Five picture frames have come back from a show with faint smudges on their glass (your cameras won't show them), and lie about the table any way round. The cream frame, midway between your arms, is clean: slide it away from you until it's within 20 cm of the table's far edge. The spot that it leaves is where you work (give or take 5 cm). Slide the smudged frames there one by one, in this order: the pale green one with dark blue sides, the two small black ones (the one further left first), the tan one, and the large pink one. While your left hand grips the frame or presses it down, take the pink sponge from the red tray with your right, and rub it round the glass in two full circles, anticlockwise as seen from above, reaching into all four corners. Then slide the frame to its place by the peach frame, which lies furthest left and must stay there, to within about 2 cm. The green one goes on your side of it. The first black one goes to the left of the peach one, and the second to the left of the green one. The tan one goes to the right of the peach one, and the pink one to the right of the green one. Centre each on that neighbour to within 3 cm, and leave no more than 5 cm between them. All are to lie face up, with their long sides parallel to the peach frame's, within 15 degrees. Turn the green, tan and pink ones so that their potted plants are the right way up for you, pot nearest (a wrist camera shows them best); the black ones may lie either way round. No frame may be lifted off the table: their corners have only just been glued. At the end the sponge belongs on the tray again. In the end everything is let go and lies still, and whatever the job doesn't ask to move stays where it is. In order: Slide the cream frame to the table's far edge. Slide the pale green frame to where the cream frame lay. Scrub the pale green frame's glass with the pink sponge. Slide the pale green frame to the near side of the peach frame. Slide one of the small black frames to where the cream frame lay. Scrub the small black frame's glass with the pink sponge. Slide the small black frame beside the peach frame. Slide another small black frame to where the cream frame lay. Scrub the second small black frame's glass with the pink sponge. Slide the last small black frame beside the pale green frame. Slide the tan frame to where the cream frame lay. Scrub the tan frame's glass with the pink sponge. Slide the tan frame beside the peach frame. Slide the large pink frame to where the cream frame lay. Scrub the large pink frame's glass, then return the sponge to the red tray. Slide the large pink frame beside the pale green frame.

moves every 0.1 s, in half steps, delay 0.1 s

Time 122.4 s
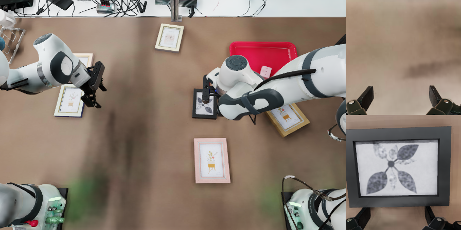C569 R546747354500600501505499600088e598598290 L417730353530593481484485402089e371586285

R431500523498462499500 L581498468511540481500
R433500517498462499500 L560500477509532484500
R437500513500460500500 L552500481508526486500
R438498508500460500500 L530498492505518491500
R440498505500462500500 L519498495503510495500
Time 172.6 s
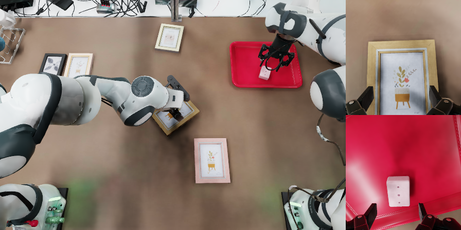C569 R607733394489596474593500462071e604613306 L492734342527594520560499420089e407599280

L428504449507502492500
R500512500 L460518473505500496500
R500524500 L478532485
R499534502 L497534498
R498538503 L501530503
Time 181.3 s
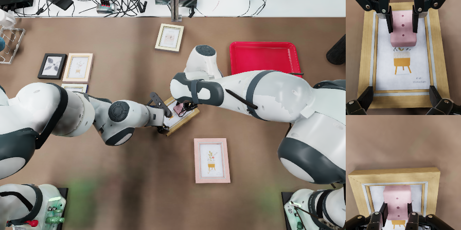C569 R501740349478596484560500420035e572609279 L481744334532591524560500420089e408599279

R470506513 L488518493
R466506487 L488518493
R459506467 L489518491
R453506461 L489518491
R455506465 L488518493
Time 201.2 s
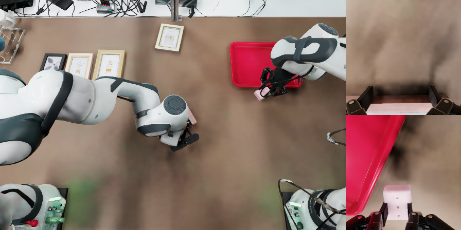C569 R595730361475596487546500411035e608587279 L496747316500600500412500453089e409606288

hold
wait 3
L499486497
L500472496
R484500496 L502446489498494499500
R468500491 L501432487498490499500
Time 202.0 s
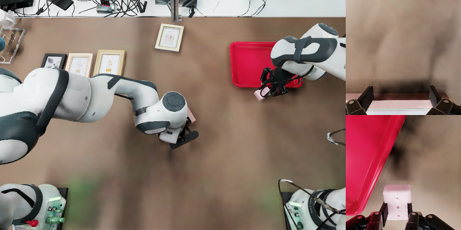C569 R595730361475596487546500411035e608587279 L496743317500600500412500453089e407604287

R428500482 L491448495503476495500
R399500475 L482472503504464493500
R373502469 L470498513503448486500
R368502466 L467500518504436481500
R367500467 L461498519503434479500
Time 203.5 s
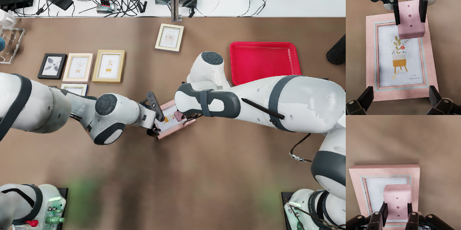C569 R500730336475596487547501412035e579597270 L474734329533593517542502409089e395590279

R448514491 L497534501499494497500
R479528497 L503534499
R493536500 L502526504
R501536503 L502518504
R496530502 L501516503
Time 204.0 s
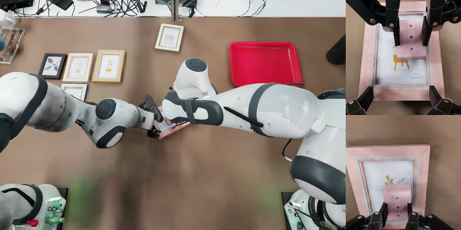C569 R491736334476596487547500412035e573603271 L473742329535592518547499412089e398595284

R495522501 L502514501
R497520501e498510515 L502512501
R499514502e500508512 L498514499
R499510502 L497516498
R500508500 L495514497
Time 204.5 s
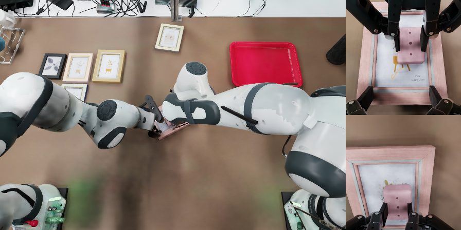C569 R491740334475596487547500412035e572605273 L474743330536592519547500412089e399596285

R500506500 L495514497
R500506500 L493514496
R500506500 L493514496
R500506500 L493514496
R500506500 L493514496
R500506500 L493514496
R500506500 L493514496
R520506505 L493516496
R542506508500504500490 L493520496
R557506514 L493520496
R557506514 L493520496
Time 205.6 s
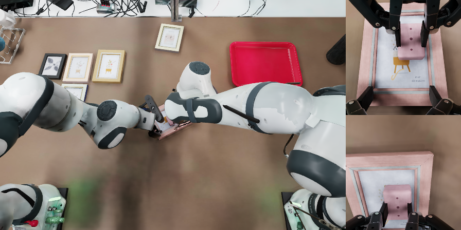C569 R495740335474596488545501411035e573605274 L475743330536591519547500412089e400597285

R516506532 L491518495
R487506550 L490518494
R474506557 L490518494
R476506551 L490518494
R473506519 L490518494
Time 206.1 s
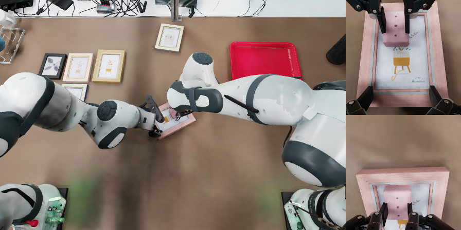C569 R496740345474596487545500411035e572607277 L475743330536591519547500412089e400597286

R465506493 L490518494
R455506474 L490518494
R446506469 L490518494
R448506475 L490518494
R451506477 L490518494
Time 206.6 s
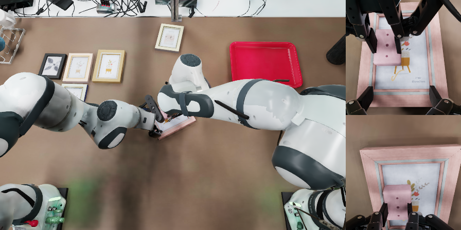C569 R485740342475596488545501411035e569611276 L475743330536591519547500412089e400597286

R459506479 L490518494
R466506483 L490518494
R496506467 L490518494
R520506449 L490518494
R532506436 L490518494
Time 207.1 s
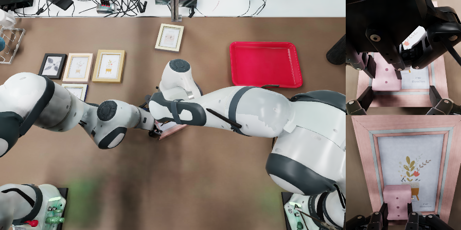C569 R478740337475596488545501411035e566613274 L475743330536591519547500412089e400597286

R532506440 L490518494
R534506478 L490518494
R542506503 L490518494
R554506522 L490518494
R558506527 L490518494
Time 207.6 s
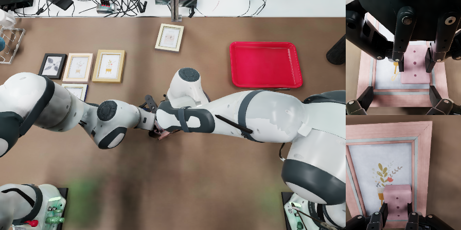C569 R486740330474596488545501411035e570606271 L475743330536591519547500412089e400597286

R558506524 L490518494
R556506523 L490518494
R549506519 L490518494
R541506517 L490518494
R510506531 L490518494
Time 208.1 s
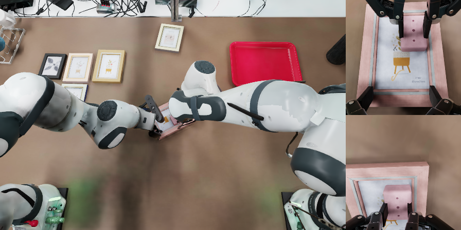C569 R498740336475596488545500411035e574604274 L475743330536591519547500412089e400597286

R487506550 L490518494
R473506558 L490518494
R476506551 L490518494
R472506516 L490518494
R466506492 L490518494
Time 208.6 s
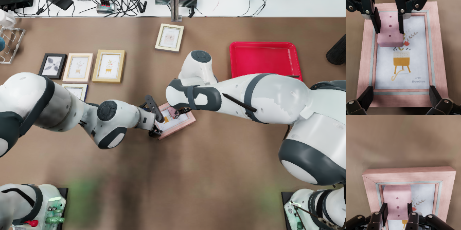C569 R494740346475596487545500411035e572609278 L475743330536591519547500412089e400597286

R454506476 L490518494
R447506472 L490518494
R449506476 L490518494
R450506474 L490518494
R459506479 L490518494
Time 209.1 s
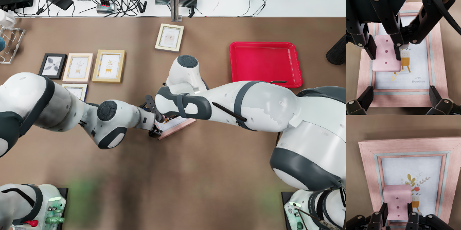C569 R483740341475596488545501411035e568612276 L475743330536591519547500412089e400597286

R466506483 L490518494
R497506468 L490518494
R520506449 L490518494
R532506436 L490518494
R532506440 L490518494
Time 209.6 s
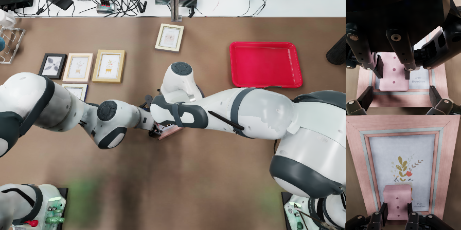C569 R480740334475596488545501411035e567611273 L475743330536591519547500412089e400597286

R534506478 L490518494
R541506505 L490518494
R553506521 L490518494
R559506525 L490518494
R559506525 L490518494
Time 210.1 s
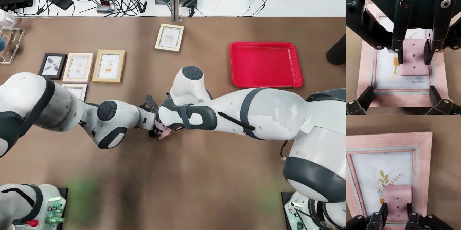C569 R489740332475596488545501411035e571605272 L475743330536591519547500412089e400597286

R557506526 L490518494
R548506521 L490518494
R540506514 L490518494
R505506528 L490518494
R478506547 L490518494
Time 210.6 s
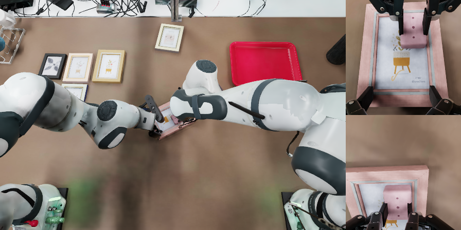C569 R499740337475596488545500411035e574603274 L475743330536591519547500412089e400597286

R475506539 L490518494
R491506516 L490518494
R504504500 L490518494
R504504500 L490518494
R504504500 L490518494
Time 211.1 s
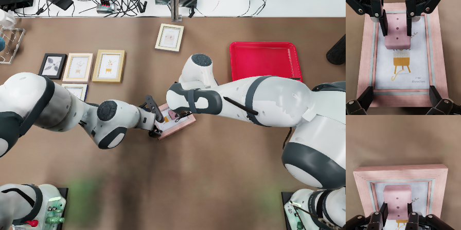C569 R495740343475596487545500411035e573606276 L475743330536591519547500412089e399596285

R504504500 L490518494
R504504500 L490518494
R504504500 L490518494
R504490500 L490504494
R504476500 L490490494
R512452503499498497490 L495462493495494501500
R520436505 L503436495496490500500
R551454520499492497490 L516448493487478502500
R574480531501486498490 L525476489482464503500
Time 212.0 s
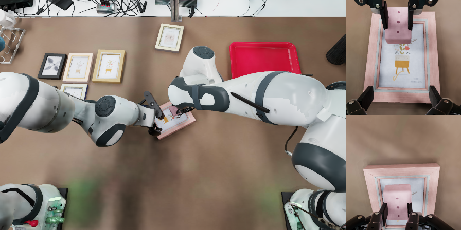C569 R498731344476596487547500412035e576602275 L475735329534592518552497415089e397592280

R605500546501482498490 L545496486479450504500
R615496552500480500490 L552500486475440507500
R622492552500480500490 L554500487474436508500
R620494553500478500490 L551502495477436508500
R616496551498478499490 L551502492481434510500
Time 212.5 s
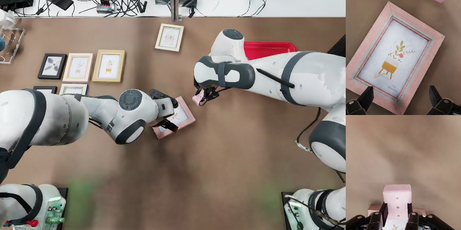C569 R527730358479597484562501421035e586598280 L486733325522597511588485455089e405592269

R618496552498478499490 L552502486481434510500
R619496554500478500490 L554498487484434512500
R616498555500478500490 L552500490486432513500
R616498555498478499490 L549500491488438514500
R617498558497480501490 L544500491489446512500
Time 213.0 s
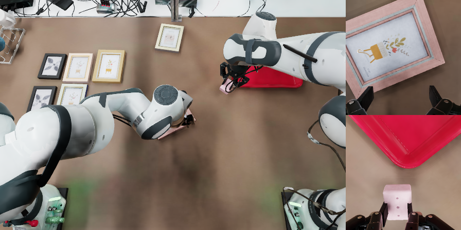C569 R559730372483597481577500436035e594599288 L499734321507600504598492518089e416599263

R618498556497480501490 L532514497492460509500
R618498556497478501490 L525526496496470507500
R613496556498478499490 L514532496500484504500
R613496556499478502490 L505524499
R599502548497482501490 L502506501e500502507
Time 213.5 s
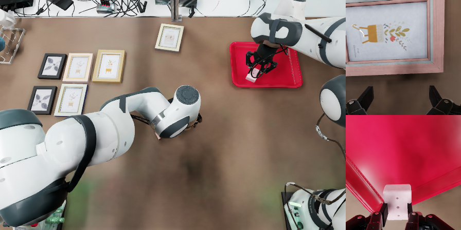C569 R590730387487596477588500452035e602604298 L505739320500600500590500545089e424608262

R586508540497486501490
R551528527498490499490
R529542517500494500490
R510542506
R501530505
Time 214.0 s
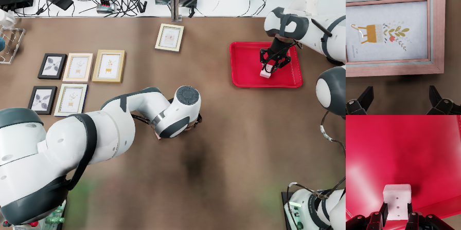C569 R607737394490596474592499461035e607612307 L506740320500600500589500545089e424608263

R499514502
R499512502
R501508503
hold
hold
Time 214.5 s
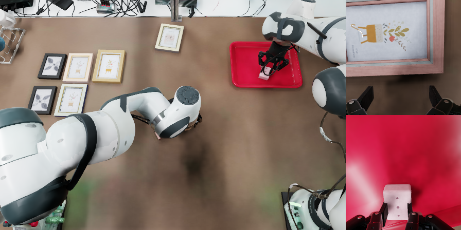C569 R607741394490596475592500462035e606615308 L506740320500600501589500545089e424608263

hold
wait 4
R498500499499500502537 L500510500500498500500
R498500499499500502537 L501520498
R500500500500500500537 L502532501
R500498500500500500529 L501534503
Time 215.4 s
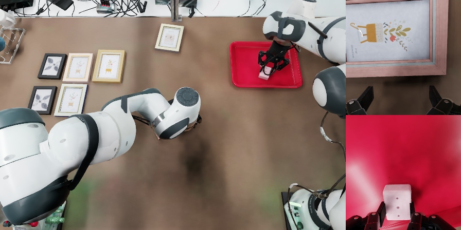C569 R607741395489596474592501461046e607615309 L505742320500600501589500546089e425609263

R500498500500500500521 L497522512
R501498498498500499512 L495512518
R501486498 L497504526498490499500
R502474501 L499504530498482499500
R501442498 L498504543500474500500
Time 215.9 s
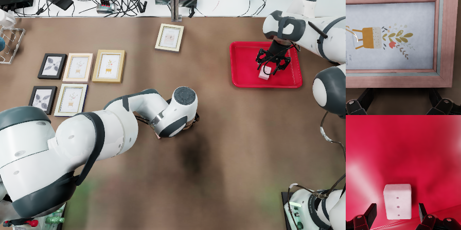C569 R607740395489596474592500461072e607614308 L504746324500600501586500550089e426612266

R502416497 L493502552500468500500
R500396496 L490500554500466500500
R500396496 L487500550497466501500
R500418496 L484500548499468502500
R501436498 L483502550500468500500
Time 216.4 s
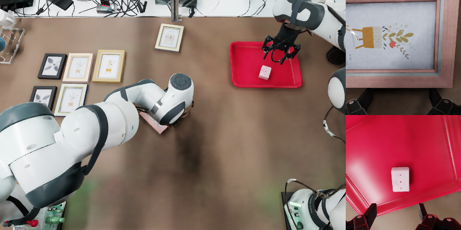C569 R607717395489596474592500461072e609606302 L501746337500600500567500574089e427615270

R501462498 L478502547500466500500
R501474498 L474502545498466499500
R502490497 L468500544500466500500
L466500543500466500500
L462500538499468502500
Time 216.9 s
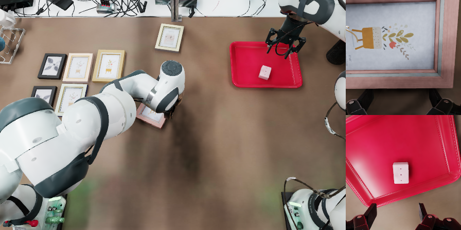C569 R607709395489596474592500461072e610603300 L493746350500600501539499592089e427617273

L458502538499468502500
L452502535500468500500
L451500529500468500500
L453498522501472498500
L456498516500478500500
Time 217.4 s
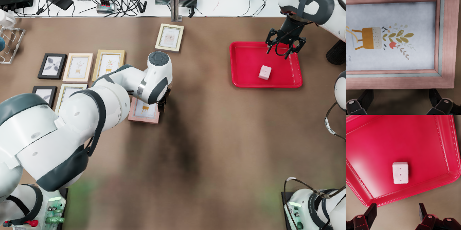C569 R607709395489596474592500461072e610603300 L481747359499600501510499600089e425616276

L470500508498488499500
L483500506500494500500e492492507
L496498502
hold
hold
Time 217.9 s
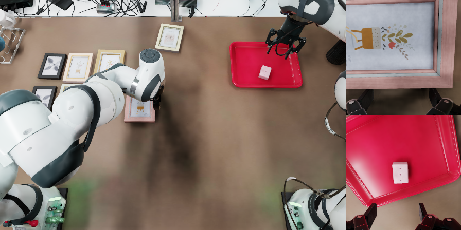C569 R607709395489596474592500461072e610603299 L475746361499600501501499600089e423614277

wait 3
L490500501500498500500
L479500504
L461500503498494499500
L450498503499492497500
L440498500
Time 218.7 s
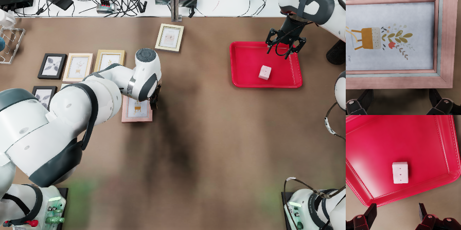C569 R607709395489596474592500461072e610603299 L470747362499600500497500600089e422613277

L441500494500504500500
L444500489500508500500
L444500493501508498500
L441498494501508498500
L441500494498508499500
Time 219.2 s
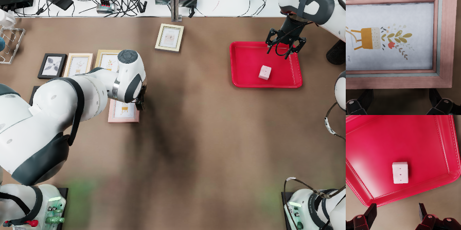C569 R607709395489596474592500461072e610603299 L454746361499600501501499600089e417606277

L443500495498508499500
L444500498500506500500
L444498498
L444498498
L445500503
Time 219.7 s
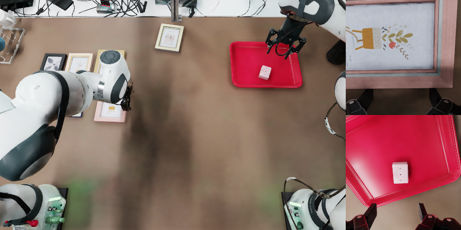C569 R607709395489596474592500461072e610603299 L439746361499600500505500600089e412602278

L449500505
L467500502501498498500
L479498500
L494500499
hold
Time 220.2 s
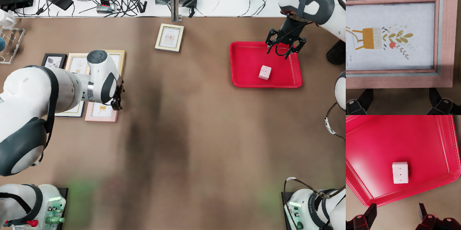C569 R607709395489596474592500461072e610603299 L430746361499600501504499600089e408599280

hold
hold
L503484499
L505470499
L513434498
